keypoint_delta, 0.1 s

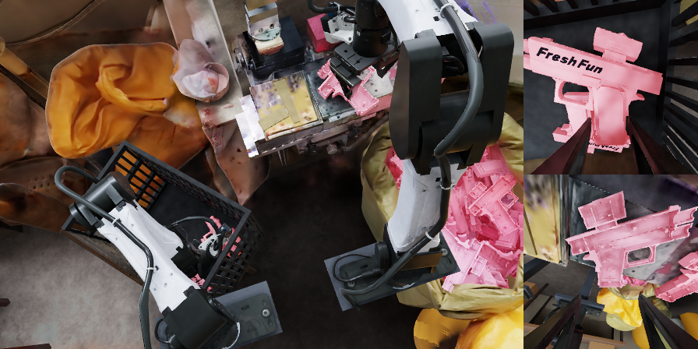R 116 627 387, 2 99 -16, 82 8 57, 74. L -274 1081 122, 11 98 15, 77 1 -64, 47. Camera 694, -11 94 32, 99 12 0

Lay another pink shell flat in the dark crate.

R500500500496500497504500503 L501499499490499506513501487
